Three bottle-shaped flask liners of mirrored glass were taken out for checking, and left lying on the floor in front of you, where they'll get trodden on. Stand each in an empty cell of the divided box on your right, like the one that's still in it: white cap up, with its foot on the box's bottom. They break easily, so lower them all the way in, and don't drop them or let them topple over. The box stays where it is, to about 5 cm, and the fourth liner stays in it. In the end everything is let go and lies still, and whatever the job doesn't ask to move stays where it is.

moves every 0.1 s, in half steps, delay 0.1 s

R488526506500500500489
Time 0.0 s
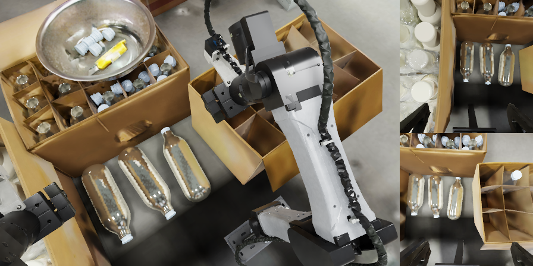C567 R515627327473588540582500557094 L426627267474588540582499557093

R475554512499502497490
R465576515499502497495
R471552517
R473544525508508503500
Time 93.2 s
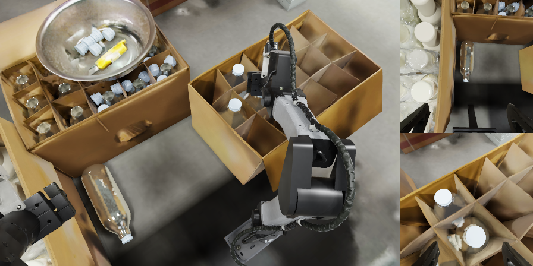C567 R549674372501568573600499500073 L426627267474588540582499557093

R419512456494460501500
R414512452494458501500
R412510451494460501500
R410510447493458503500
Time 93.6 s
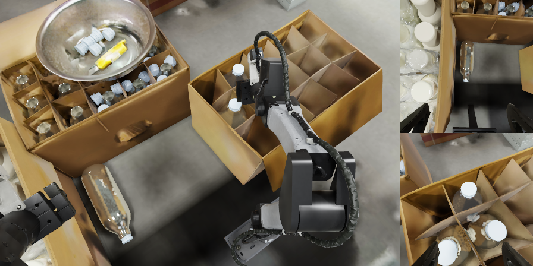C567 R538674366488568572598498518073 L426627267474588540582499557093

R407512445493460503500
R409512445493462503500
R408514443492464502500
R433514456492472502500
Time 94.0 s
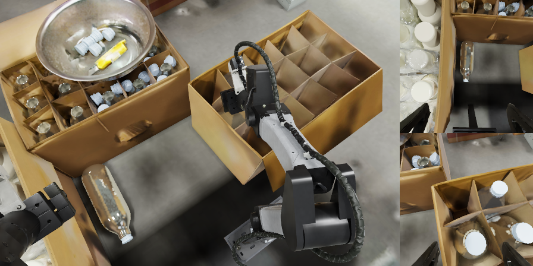C567 R525674359475568569593499536073 L426627267474588540582499557093

R436512456492476502500
R431514452492476502500
R416514442492472502500
R437514454492478502500
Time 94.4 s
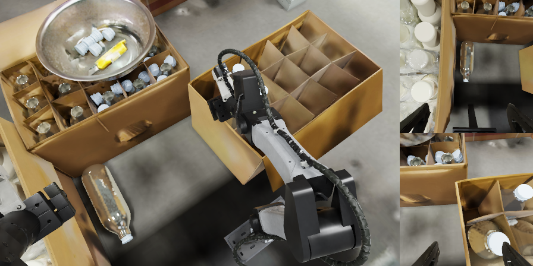C567 R514674353466569564588499548073 L426627267474588540582499557093

R441514455492484502500
R438516452490484500500
R425518443490482500500
R445518457491488499500
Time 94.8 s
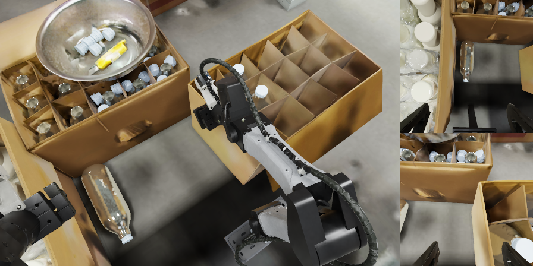C567 R503674347458569559582499558073 L426627267474588540582499557093

R451520459491492499500
R448524456491494499500
R433526446491492499500
R449522457493496500500
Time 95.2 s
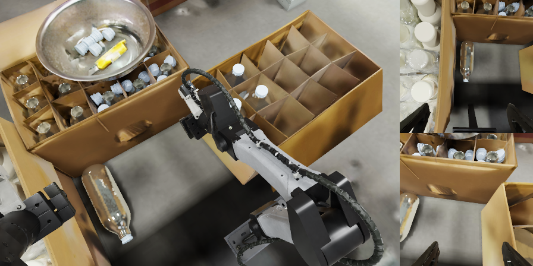C567 R492675340454570554577500564073 L426627267474588540582499557093

R455522464494500501500
R452526464494502501500
R439530455494500501500
R449528465493500500500
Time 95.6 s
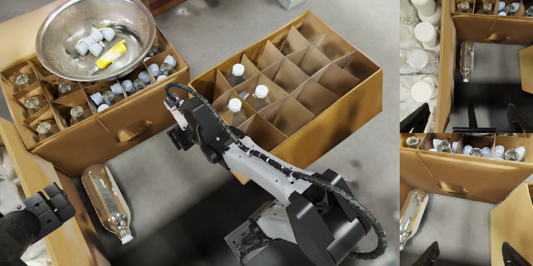C567 R483677332451571551574501568073 L426627267474588540582499557093

R455536466494504498500
R453540465494506498500
R441546455494506498500
R456538465494506498500
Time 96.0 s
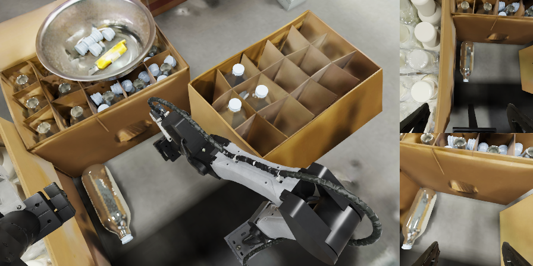C567 R474680325450571549572503570073 L426627267474588540582499557093

R461540468496510499500
R460542467496512499500
R449550457496510499500
R461544465494508498500
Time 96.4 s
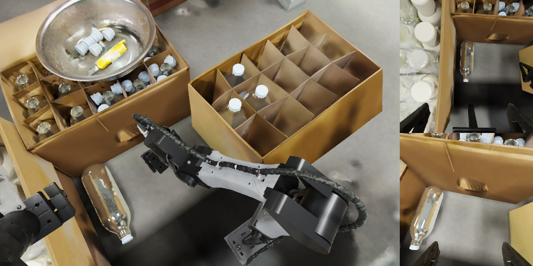C567 R466685318450572548572504569073 L426627267474588540582499557093

R463542469496512499500
R458540469496512502500
R446548458497512501500
R454536468496510502500
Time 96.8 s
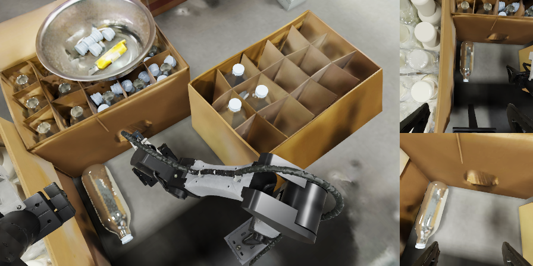C567 R460692310452574546573504568073 L426627267474588540582499557093

R452532474499512504500
R451532473499512504500
R443544463498512503500
R455538466499508502500
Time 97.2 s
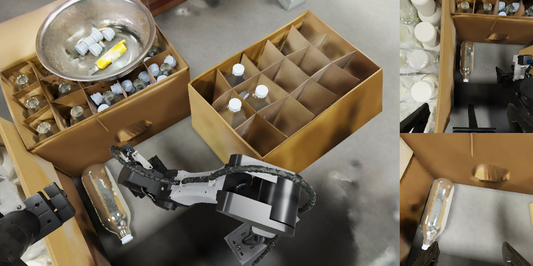C567 R453698304453575546574506567073 L426627267474588540582499557093

R460540470498510503500
R460544470498512503500
R451556459496512502500
R463548465497510501500
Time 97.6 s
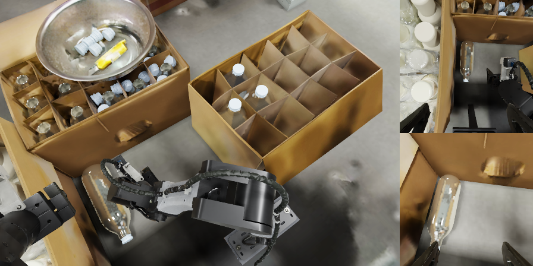C567 R446704297453575546575507566073 L426627267474588540582499557093

R470552467497510501500
R470556469497512501500
R464568461497512501500
R473558465498510499500
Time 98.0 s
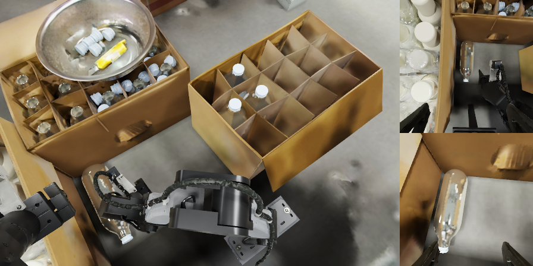C567 R441712290453576545576510564073 L426627267474588540582499557093

R480560466498510499500
R480564469498512499500
R475578463498512499500
R486568468499508497500
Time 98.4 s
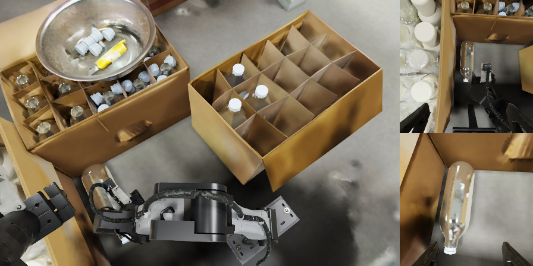C567 R436720284454577544578511562073 L426627267474588540582499557093

R492570470498510499500
R493572471498512499500
R488586465498512499500
R496574471498508496500
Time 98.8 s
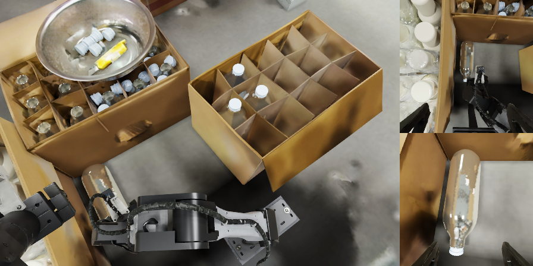C567 R433729278454578543579513560073 L426627267474588540582499557093

R505576472498508496500
R505578475498510496500
R502588470497510498500
R509580472498508496500
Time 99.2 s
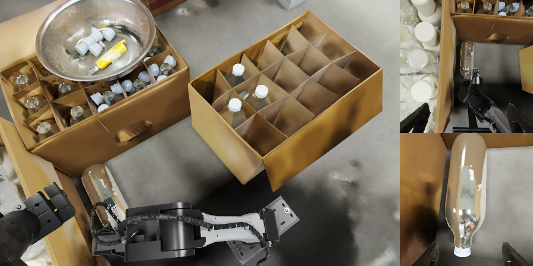C567 R431739272455579542580515557073 L426627267474588540582499557093

R515572479501508496500
R515564486501510496500
R511560488502508497500
R515558489501508496500
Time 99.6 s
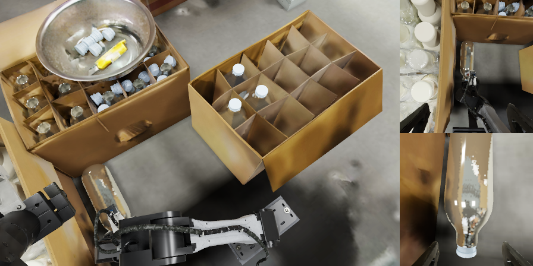C567 R430747268455580541582517555073 L426627267474588540582499557093

R520552492502506494500
R521548495502506494500
R519544496505506493500
R519544496505504493500
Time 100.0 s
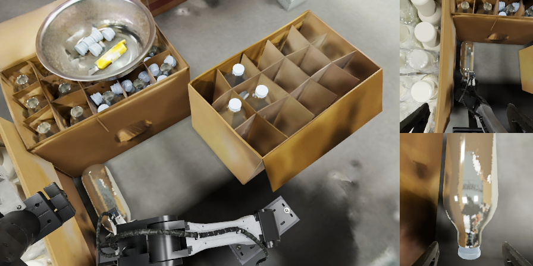C567 R430751266456580540582519554073 L426627267474588540582499557093

R519544496505504493500
R524546497503504492500
R523540499504504491500
R523536502506504492500
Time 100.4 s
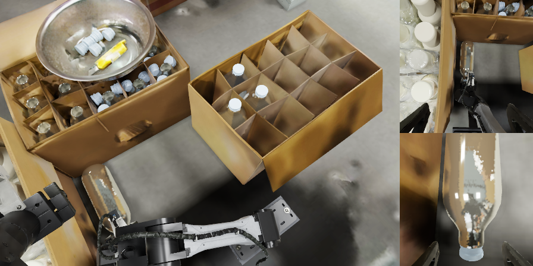C567 R429754265455580540583520553073 L426627267474588540582499557093

R522530503506502492500
R525530505506502492500
R527532507507502490500
R527532507505502489500
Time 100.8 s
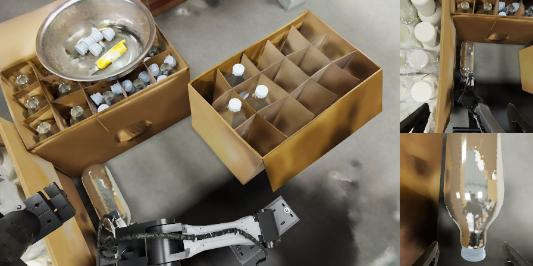C567 R429754264455580540583520552073 L426627267474588540582499557093

R527532507505502489500
R527532507505502489500
R527532507505502489500
R527532507505502489500
R527532507505502489500
R527528507505502489500
R521518505505502493500
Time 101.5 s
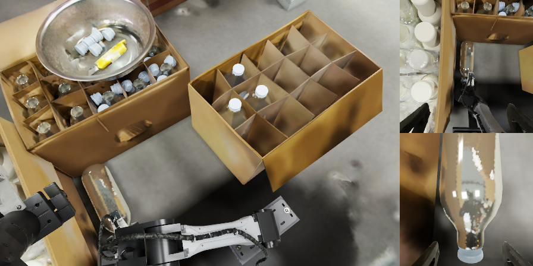C567 R430756265457580541583518552073 L426627267474588540582499557093

R509506501
hold
hold
hold
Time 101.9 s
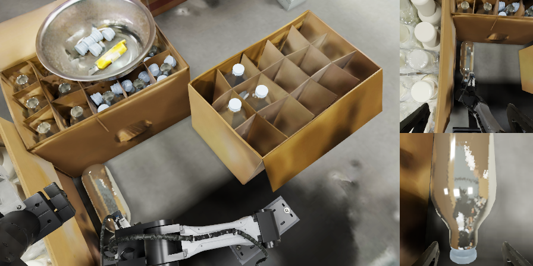C567 R432758265458581542584516552073 L426627267474588540582499557093

hold
R492526497508502503500
R485544494513504506500
R480554494516504509500
R486546495514504507500
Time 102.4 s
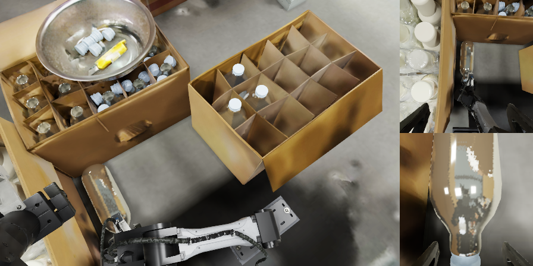C567 R431763264458578545584515552073 L426627267474588540582499557093

R483530500512504508500
R478518504508504510500
R479512505506504509500
R488508504505504506500
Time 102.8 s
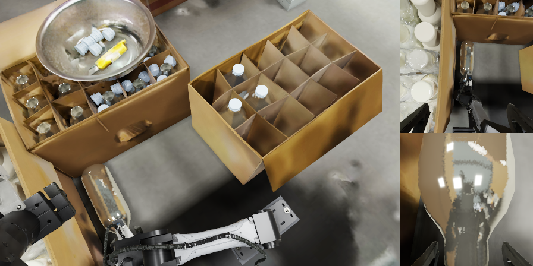C567 R429769263456575550584514552074 L426627267474588540582499557093

R492508502
R493510500
R494514501
R498518503
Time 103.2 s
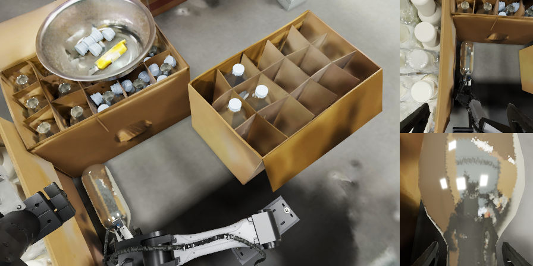C567 R427771264455573552584515551074 L426627267474588540582499557093

R499516502
R499508502
hold
hold
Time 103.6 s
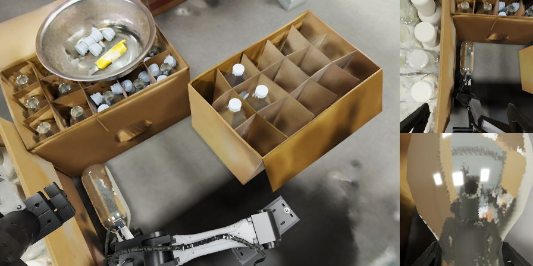C567 R427774264456573552584515551074 L426627267474588540582499557093

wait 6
R499500502500500500495
R499500502500500500495
R500500500500500500490
R500500500500500500490
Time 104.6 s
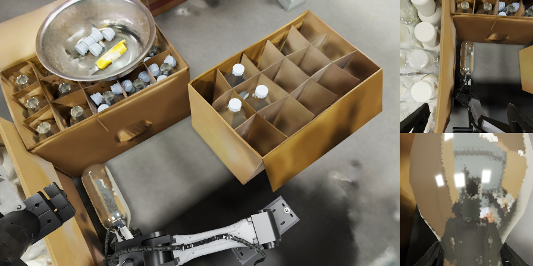C567 R427773264455573552584515551068 L426627267474588540582499557093

R502502501500500500490
R502502501500500500490
R502500501500500500490
R502500501500500500490
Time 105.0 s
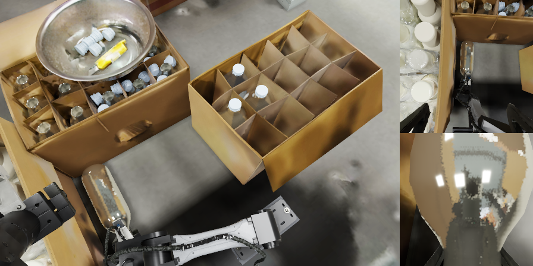C567 R427773264455573552584515551052 L426627267474588540582499557093

R502500501500500500490
R502502501500500500490
R500500500500500500490
R500500500500500500490
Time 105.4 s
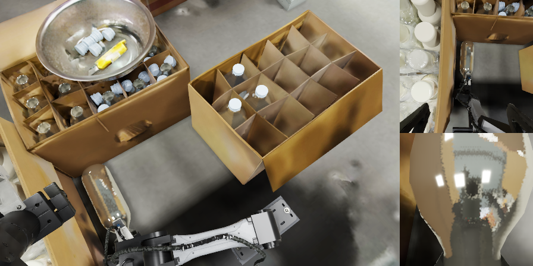C567 R427773264455573552585515551040 L426627267474588540582499557093

R502502501500500500495
R502502501500500500495
R506474502506498499495
R512446501514498497505
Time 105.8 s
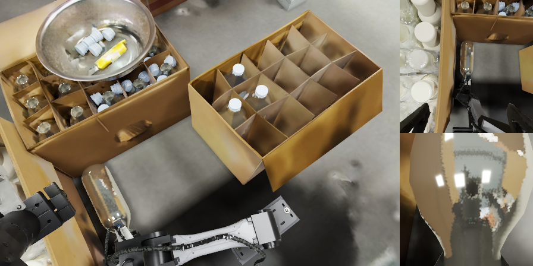C567 R427773264455573552584515551040 L426627267474588540582499557093

R521410508522494496500
R517374514531492497500
R499340526535490505500
R467356526530494516500
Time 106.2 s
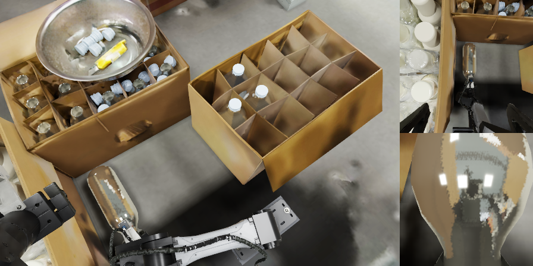C567 R437769264460574554582503557040 L426627267474588540582499557093

R458348532534494521500
R459344542533490526500
R471330553535486524500
R460352540528490527500
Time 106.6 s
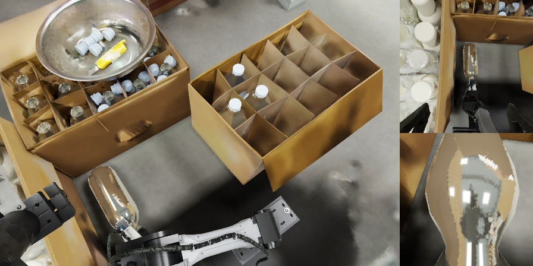C567 R440755267457570557577496564040 L426627267474588540582499557093

R446348550523492533500
R446344557524488536500
R453366547519490533500
R446356553517488536500
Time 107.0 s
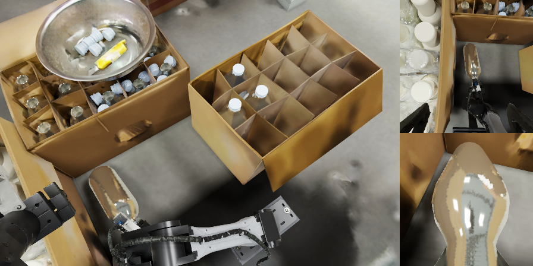C567 R440744272451565558572493569040 L426627267474588540582499557093

R438350557515484537500
R441364547512486535500
R425348555511484540500
R428372538510488538500
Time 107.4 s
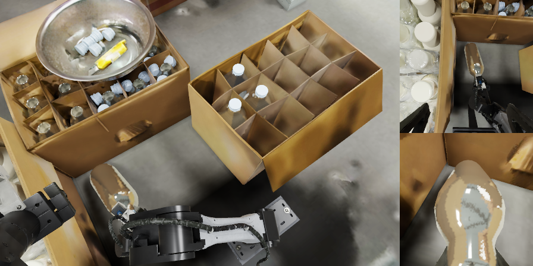C567 R440733280445561557566490574039 L426627267474588540582499557093

R428360548507480539500
R432374535507486539500
R424360547502484536500
R423368534502490536500
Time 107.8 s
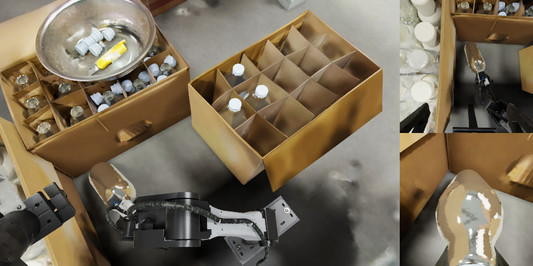C567 R438728286441561553561490579039 L426627267474588540582499557093

R419356546498486530500
R423370534500490532500
R435354545492492521500
R443368533496496524500
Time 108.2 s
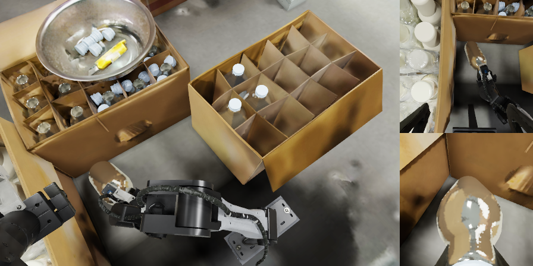C567 R436721291440564549558492581039 L426627267474588540582499557093

R454352546491496513500
R483344556487500505500
R481360548492498509500
R504350554489500505500
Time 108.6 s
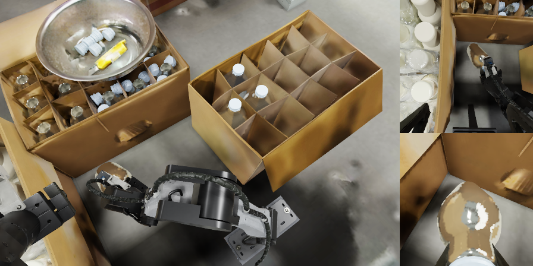C567 R437712297447573543558495581039 L426627267474588540582499557093

R526356550489498502500
R547348552486498500500
R520356545495498511500
R506360541500496517500
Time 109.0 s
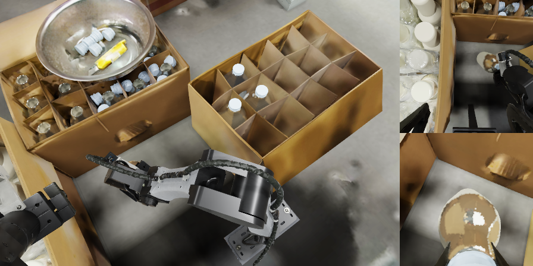C567 R450703303461585535560494580039 L426627267474588540582499557093

R499370533501494520500
R507370532498492520500
R497380529500494524500
R502380536504496522500
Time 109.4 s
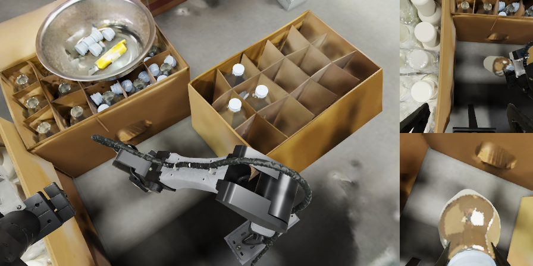C567 R460696306468590530561495579039 L426627267474588540582499557093

R509382536504494522500
R518382534502494521500
R507388532506494523500
R501394527508492523500
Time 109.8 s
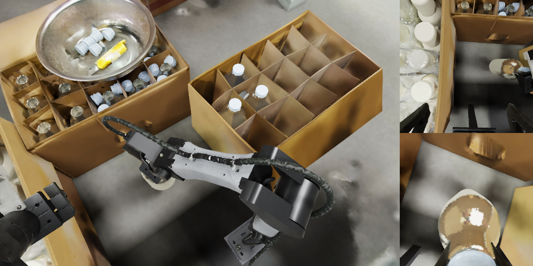C567 R469690309472592526562496578039 L426627267474588540582499557093

R493402524508492523500
R493406524507492525500
R490408525509494526500
R485410526511494527500
